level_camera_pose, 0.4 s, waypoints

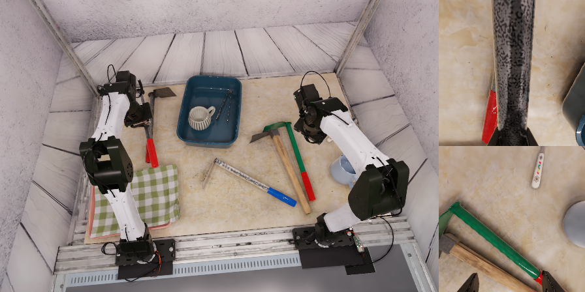R 310 795 481, 27 91 30, 76 -1 -65, 55. L -301 836 557, 8 98 19, 95 -13 28, 22. Camera 960, -2 88 48, 100 2 0
R577699370527591530576499435055 L425709389508598519595487528022

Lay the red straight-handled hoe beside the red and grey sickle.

R578699370527591530576499435055 L406715399515597520598484506000
